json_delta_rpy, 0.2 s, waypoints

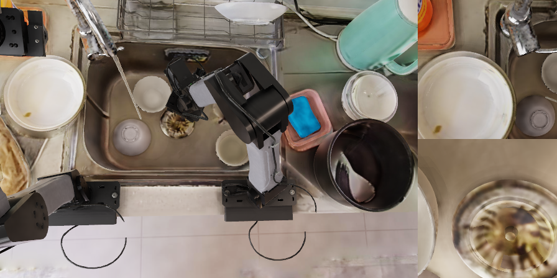R 260 -25 108, 11 17 -98, -39 -90 -20, 40. L 273 270 518, 44 0 -90, -1 -100 0, 92. Camera -5 5 1049, 18 -12 -98, -2 -99 12

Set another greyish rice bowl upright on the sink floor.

{"right": {"position": {"x": 28.8, "y": 25.6, "z": 2.6}, "rotation": {"roll": 8.2, "pitch": -1.2, "yaw": -5.9}}, "left": {"position": {"x": -0.1, "y": -0.1, "z": 0.1}}}
